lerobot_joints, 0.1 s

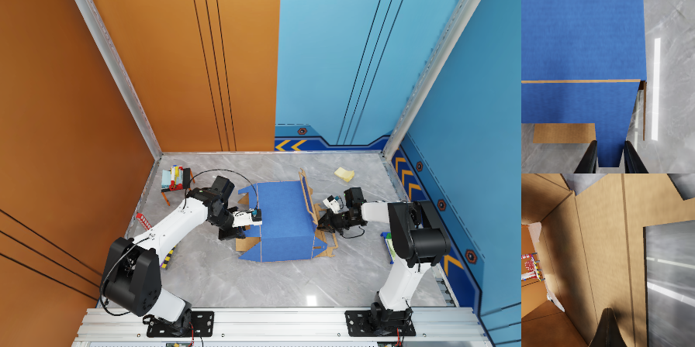R joints 4 107 52 -18 -48 19, 328 -158 14, 13 75 -64, -7 -64 -76, 0. L joints -24 86 64 -55 25 61, 249 120 117, 2 -47 -88, -100 -4 0, 25. Camera -135 49 875, 65 1 -76, 0 -100 -1
{"right_j1.pos": 3.7, "right_j2.pos": 107.1, "right_j3.pos": 51.7, "right_j4.pos": -17.9, "right_j5.pos": -48.3, "right_j6.pos": 18.8, "right_grip.pos": 0, "left_j1.pos": -23.8, "left_j2.pos": 85.7, "left_j3.pos": 64.0, "left_j4.pos": -55.0, "left_j5.pos": 24.9, "left_j6.pos": 61.1, "left_grip.pos": 27}

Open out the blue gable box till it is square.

{"right_j1.pos": 3.7, "right_j2.pos": 107.5, "right_j3.pos": 51.2, "right_j4.pos": -18.8, "right_j5.pos": -45.7, "right_j6.pos": 19.3, "right_grip.pos": 0, "left_j1.pos": -25.6, "left_j2.pos": 82.1, "left_j3.pos": 60.7, "left_j4.pos": -54.3, "left_j5.pos": 24.3, "left_j6.pos": 59.1, "left_grip.pos": 16}
